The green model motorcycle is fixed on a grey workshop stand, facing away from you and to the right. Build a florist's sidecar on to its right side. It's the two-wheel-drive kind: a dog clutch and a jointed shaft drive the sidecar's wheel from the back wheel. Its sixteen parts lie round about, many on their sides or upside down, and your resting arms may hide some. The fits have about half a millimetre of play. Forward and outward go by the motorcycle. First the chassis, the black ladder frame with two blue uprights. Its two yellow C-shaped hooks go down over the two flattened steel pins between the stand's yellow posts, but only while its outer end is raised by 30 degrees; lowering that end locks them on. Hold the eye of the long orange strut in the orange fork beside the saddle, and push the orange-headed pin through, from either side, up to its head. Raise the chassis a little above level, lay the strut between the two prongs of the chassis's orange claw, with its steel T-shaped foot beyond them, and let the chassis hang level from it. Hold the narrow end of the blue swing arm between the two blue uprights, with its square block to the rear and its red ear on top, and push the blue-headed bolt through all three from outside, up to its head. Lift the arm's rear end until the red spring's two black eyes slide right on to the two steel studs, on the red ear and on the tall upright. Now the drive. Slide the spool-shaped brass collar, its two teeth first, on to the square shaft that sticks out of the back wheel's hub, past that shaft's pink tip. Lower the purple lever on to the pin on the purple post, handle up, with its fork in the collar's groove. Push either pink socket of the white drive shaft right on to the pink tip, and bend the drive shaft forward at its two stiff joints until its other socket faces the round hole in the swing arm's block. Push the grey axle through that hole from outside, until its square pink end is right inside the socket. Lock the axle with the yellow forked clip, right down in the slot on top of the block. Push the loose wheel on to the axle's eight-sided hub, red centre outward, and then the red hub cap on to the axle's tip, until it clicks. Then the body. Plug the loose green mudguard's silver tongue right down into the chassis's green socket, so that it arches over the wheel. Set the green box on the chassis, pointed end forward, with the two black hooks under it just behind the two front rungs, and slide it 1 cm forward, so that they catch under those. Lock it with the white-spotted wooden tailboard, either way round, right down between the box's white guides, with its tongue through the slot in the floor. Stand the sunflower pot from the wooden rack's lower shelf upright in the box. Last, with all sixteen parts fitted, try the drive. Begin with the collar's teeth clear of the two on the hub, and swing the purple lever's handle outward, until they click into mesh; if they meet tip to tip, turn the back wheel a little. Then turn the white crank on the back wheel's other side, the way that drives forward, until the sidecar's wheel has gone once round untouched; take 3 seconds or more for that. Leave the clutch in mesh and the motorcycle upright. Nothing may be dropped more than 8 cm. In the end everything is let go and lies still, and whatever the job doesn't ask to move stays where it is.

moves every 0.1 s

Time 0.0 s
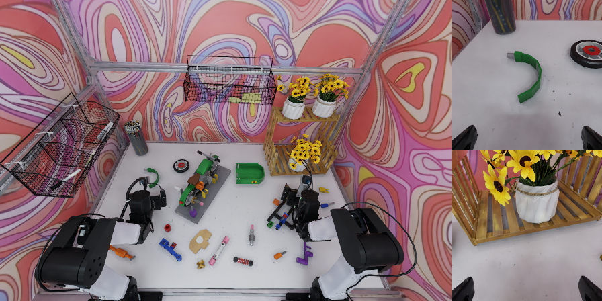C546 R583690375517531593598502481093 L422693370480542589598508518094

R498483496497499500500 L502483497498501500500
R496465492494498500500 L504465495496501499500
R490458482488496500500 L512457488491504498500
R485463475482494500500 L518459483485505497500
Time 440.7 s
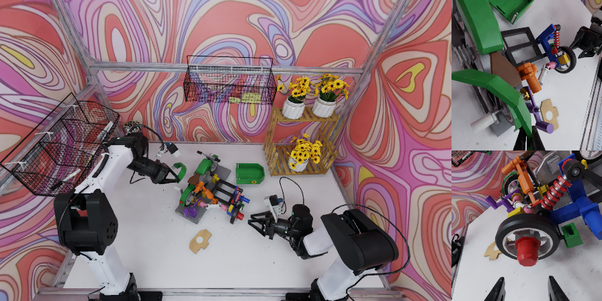C546 R526690336408519533538554575038 L460661360575566504546452425004

L537474488500501478497
L538473489501500477497
L536475491501500478497
L532475494502500479497
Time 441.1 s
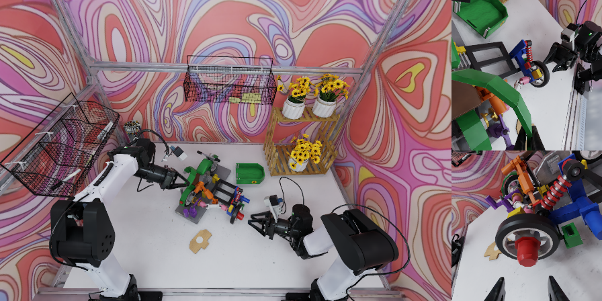C546 R526690336408519533538554575038 L471657354586552502536443427004

L525475499503500482497
L521478500503500484497
R501489500499503498500 L519481499502501486497
R502478499497506496500 L518482498502501488497
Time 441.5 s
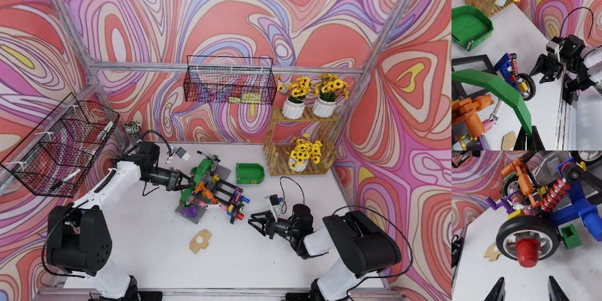C546 R527687337408519535540553575038 L477655352591541502530438428004

R502467499492511492500 L517482498503501489497
R502469498485515489500 L515483498503501489497
R501490498482512490500 L511484500503501491497
R503498500477514487500 L510484501504501491497
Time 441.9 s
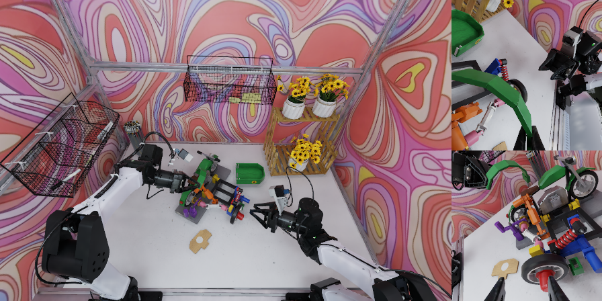C546 R527670337414522546550549571038 L480654351594535502526435428004

R504501500473517485500 L511485500504501491497
R502497499478513488500 L510486499504501493497
R502483500482515488500 L511484499504502492497
R503487501480517486500 L511483500504502492497
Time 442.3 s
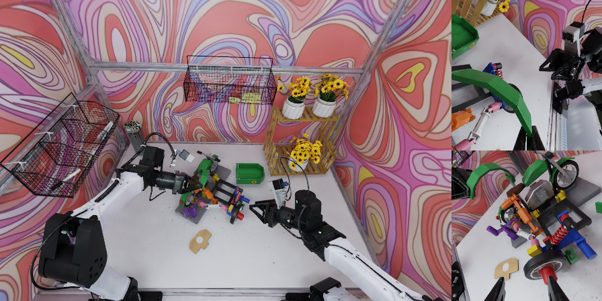C546 R526665338423538551563554555038 L483654350595531502523434429004

R499479500478519484500 L512485498503502491497
R500469502481521484500 L513485497503502491497
R500472504480523483500 L514484497504501490497
R501480506478524481500 L514482498505501490497
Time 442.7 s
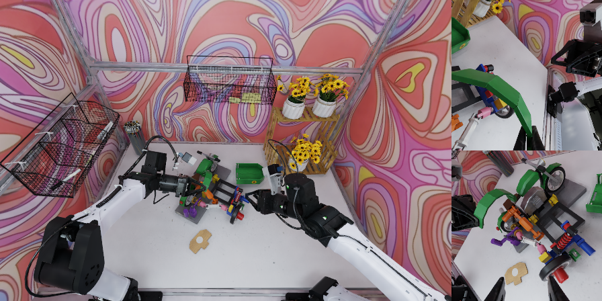C546 R522649340436552556576553537038 L486654347597525501519430431004

R499485507478524480500 L515481498505502490497
R497485508479524480500 L516480499506502489497
R495488508481523481500 L518481497506502488497
R494492508482522481500 L519481496506501487497
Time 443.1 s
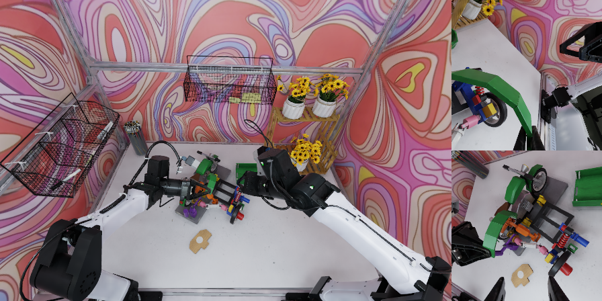C546 R515639345456569557588546513038 L491655344598518500513427432004

R494503507484520482500 L525481493506501488497
R493509507485519483500 L531480490507501489497
R499517503487516485500 L533488491508500492497
R503519501489514487500 L530495495508498494497
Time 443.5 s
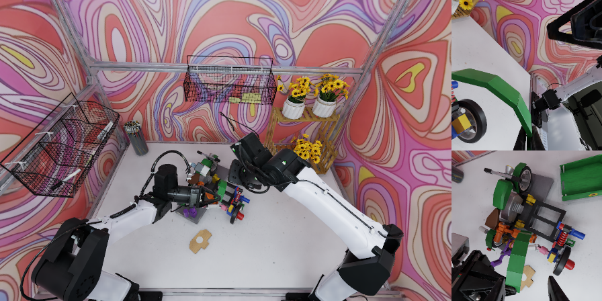C546 R510639349473580553593536494038 L500655337599511495505426432004

R508518498491511488500 L525502501507496495497
R506513498494509490500 L520505506506495496497
R500512500496506493500 L512502509505495497497
R496512501498504495500 L506495511506495497497
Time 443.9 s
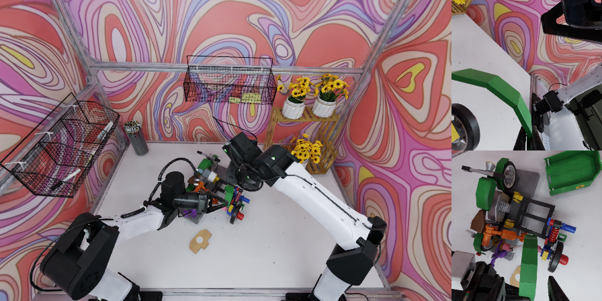C546 R510642350481585550594530484038 L505658335599510496505427432004

R494512503498503496500 L503491511506496497497
R495512503499502496500 L503492509506497497497
R496512502499501496500 L503493508505497498497
R497512501500500496500 L502494508505498498497
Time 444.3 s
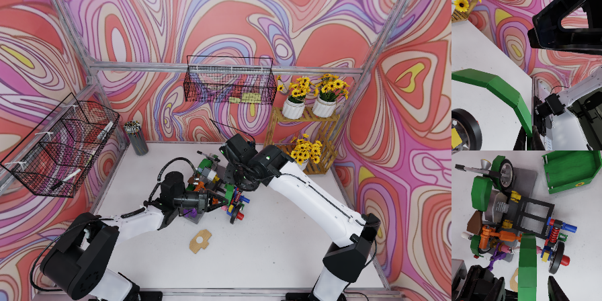C546 R510644351483585549594529482038 L506657337600509498505429430004

R498514500499500496500 L502496506503498498497
R499517499499499495500 L502496505503499499497
R499513499499499496500 L502496503
R499509499500499496500 L501496502
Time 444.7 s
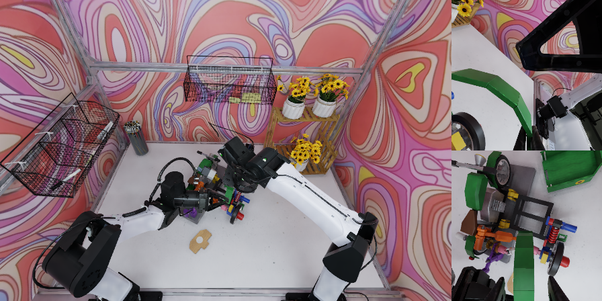C546 R509648351484586548594528482038 L506657338600508500506430429004

R499505499500500497500 L501496501
R499504499500500497500 L501496501
R500505498500500497500 L500498501
R500505498500499497500
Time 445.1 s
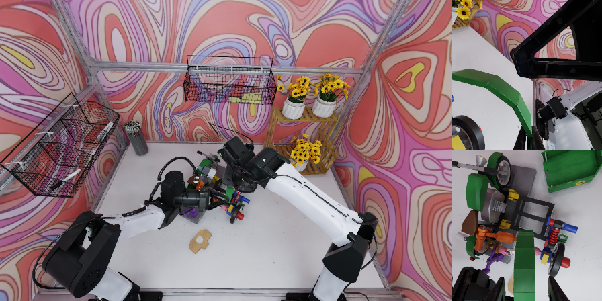C546 R509648351484586549594528482038 L506656338600508500505430429004

R500505498500499497500
R500504499
R501503500
R501503500
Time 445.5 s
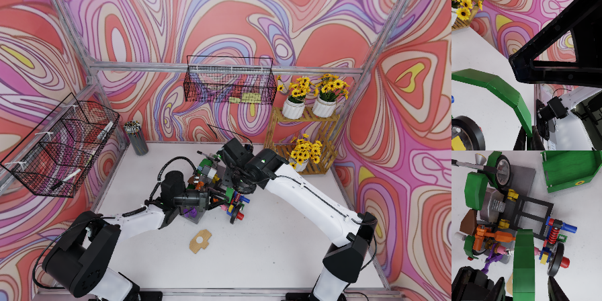C546 R509648351485586549595527482038 L506656338600508500505431428004

R501503500
R501502500
R500502500
R500502500
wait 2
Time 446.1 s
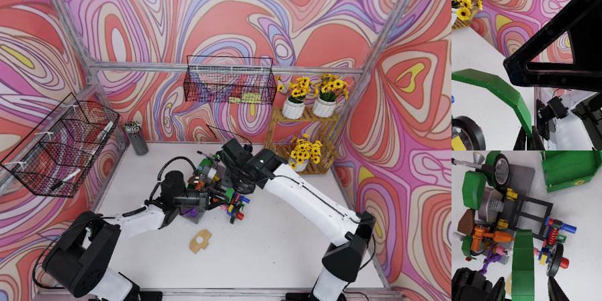C546 R509649351486586549595526482038 L506656338600508500505431428004

hold
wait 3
R495503506499499501500
R490506510499498502500
R490506511499498503500
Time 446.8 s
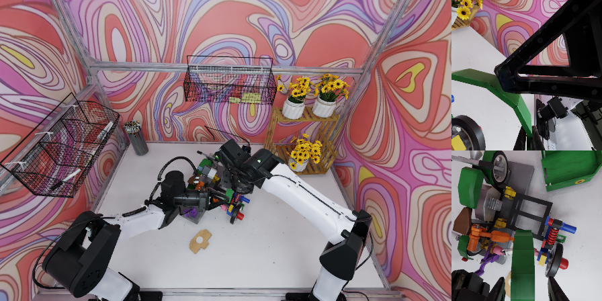C546 R508652351487587547596523483038 L506657338600508500505431428004

R490506511500499504500
R493503511501500505500
R494504511501500504500
R495508510500500503500
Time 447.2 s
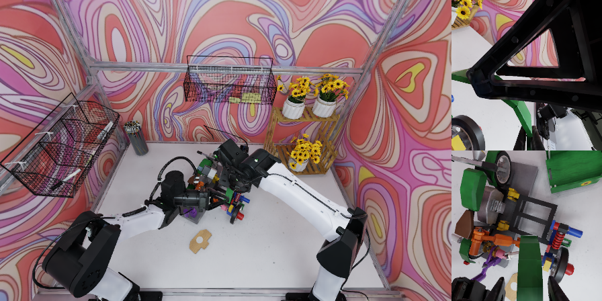C546 R507653354485587548596525484038 L506657338600508500505431428004

R496508508
R498509506
R499509505499500502500
R499510504499501501500
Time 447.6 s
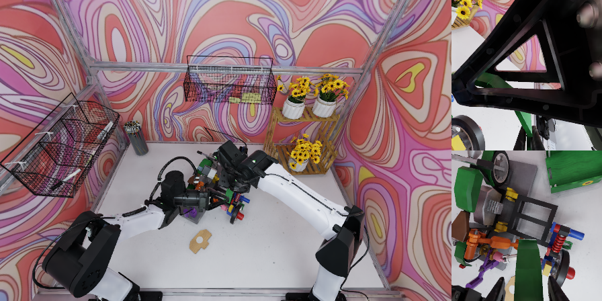C546 R507656354486587547596524484038 L506657338600508500505431428004

R499507504
R499505504
R499504503
R499502503
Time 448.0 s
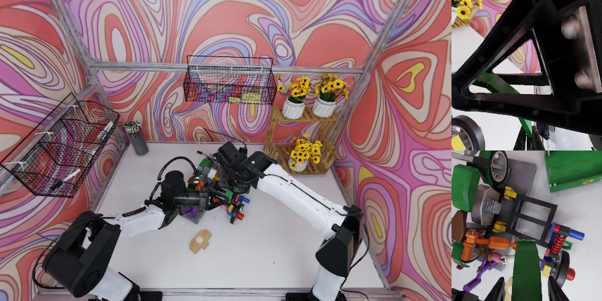C546 R507657355486587547596524484038 L506657338600508500505431428004

R499501504
R499501503
R499501503
R499501503
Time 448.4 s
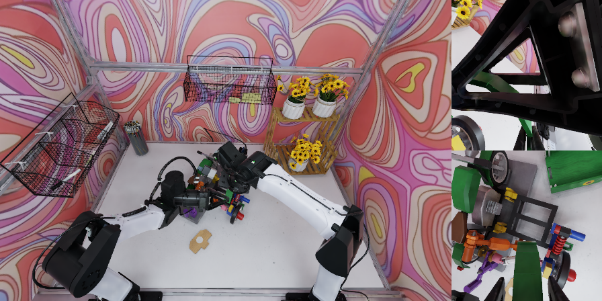C546 R507657355486587547596524483038 L506657338600508500505431428004

R499501502
hold
hold
R500501499499500500462
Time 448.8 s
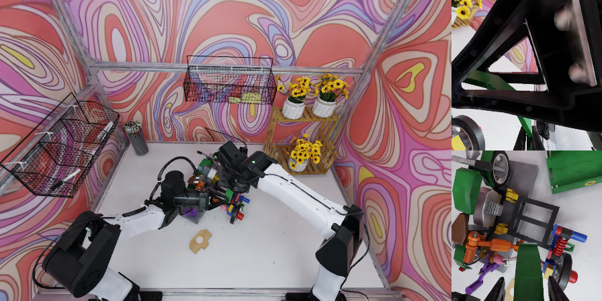C546 R507657356486587547595525483030 L506657338600508500505431428004

R500501499499500500462
R499500500499500501477
R498500499499499501478
R499500499499499501478
hold
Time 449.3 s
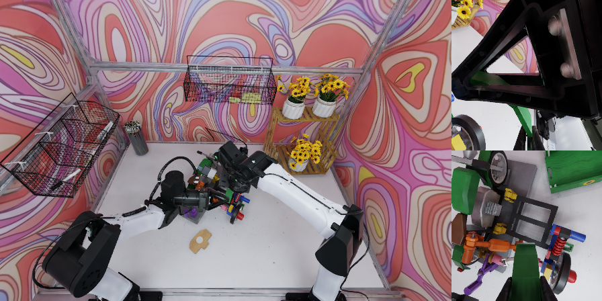C546 R507657356486587547595525483023 L506657338600508500506430429004

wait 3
L500499500500500499514
L500499499500500499513
L500499500500500499510
R501498501
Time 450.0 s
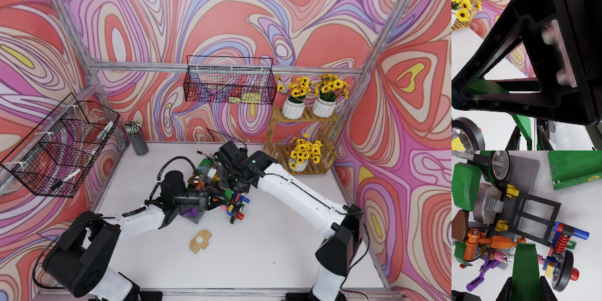C546 R506658355484588545595526483023 L506656338600507500505431427014

R502498502 L500502499
R502498502 L500503499
R502498502 L500503499
R502498502 L500503499
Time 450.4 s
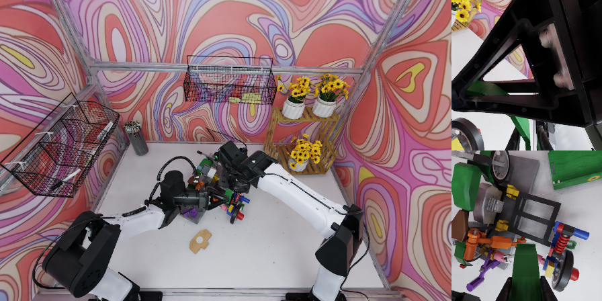C546 R506658355484588545595526483023 L506655338600507500504431428014

R501498502 L500504499
R501498501 L500504499
R501498501 L500504499
L500503499
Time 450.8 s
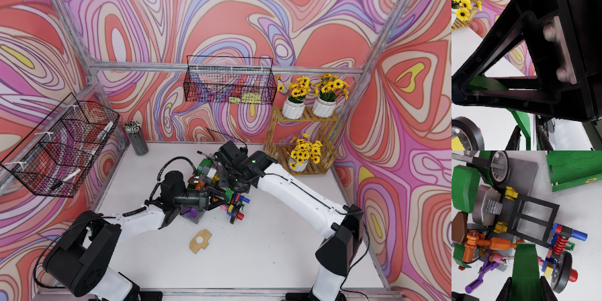C546 R507657355485588546595526483023 L506656338600507500505430428014

hold
hold
hold
hold
hold
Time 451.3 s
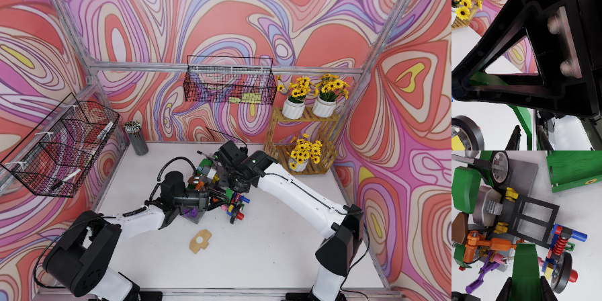C546 R507657356485587546595526483023 L506656338600507500505430429014

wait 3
L494501499500501502500
L488502497499502503500
L475499498499501502500
L463494500501499501500
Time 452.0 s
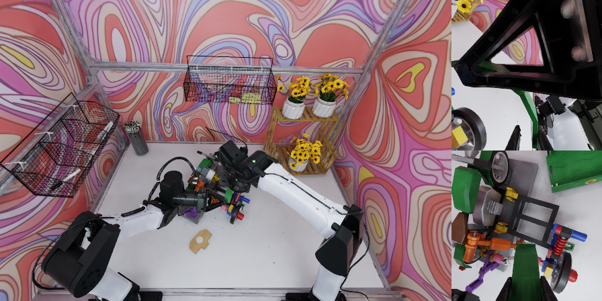C546 R507657356485587546595526483023 L503658338600509499505429430014

R510499495500504497490 L463494505501497504500
R520498489500507494490 L471498508499496509500
R528500485501512490490 L481505509495494515500
R532502482501516488490 L486507511493492518500
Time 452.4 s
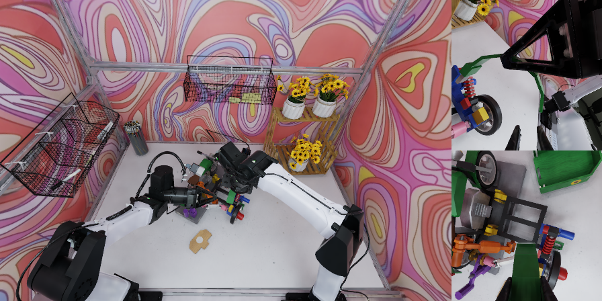C546 R511658354493588546596519478023 L495658341599517504515428432014

R530507480502517488490 L486510512492489521500
R528511481502517488490 L485514513492487523500
R526514485502517489490 L485517514491486525500
R523513488503518490490 L486517513491486525500
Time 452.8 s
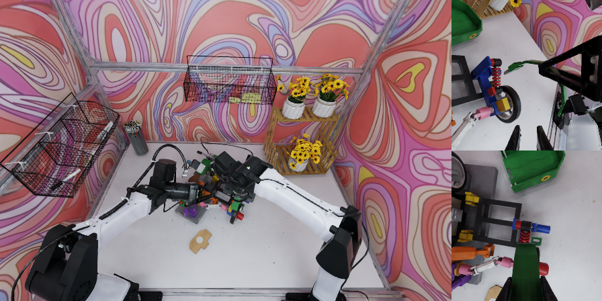C546 R517661350510588547593509465023 L492661346592537513537429440014

R517516492503516491490 L487518513491487525500
R511520494503515491490 L489521511490487525500
R504527497501510493490 L489524511489487526500
R500530498500506494490 L489524510489487526500
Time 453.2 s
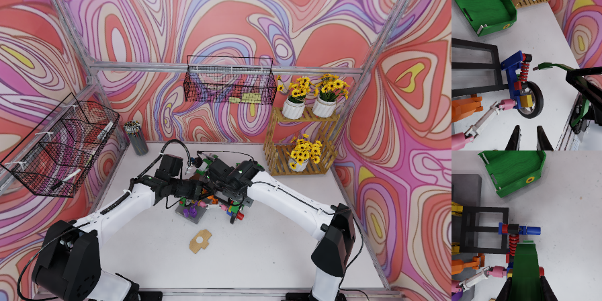C546 R518666349520586547589504455023 L491666351579557520559436450014

R500525498500504496490 L489522510491488522500
R499518499501503498490 L490521508493490517500
R500513498 L491519506494492512500
R501511498 L493514505495493509500
